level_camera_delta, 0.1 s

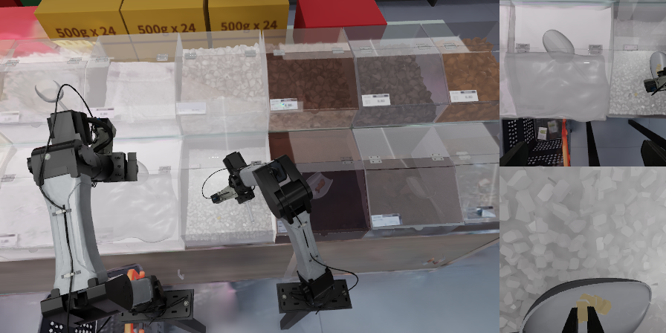R -46 1000 534, -13 96 27, -40 -30 87, 9. L -339 618 397, -5 87 48, 100 1 8, 92. Camera 1064, 0 84 55, 100 1 0

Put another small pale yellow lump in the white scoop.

R510498500500503499492 L500500500
